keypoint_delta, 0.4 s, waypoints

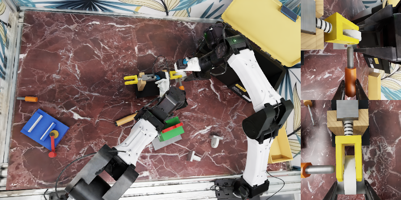R 280 772 307, -44 89 -11, -17 3 99, 40. L 254 754 222, 63 55 55, 59 -80 12, 16. Camera 857, 17 96 24, 98 -17 0

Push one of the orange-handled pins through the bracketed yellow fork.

R500495498492502542505499464 L500500500492512497511486501
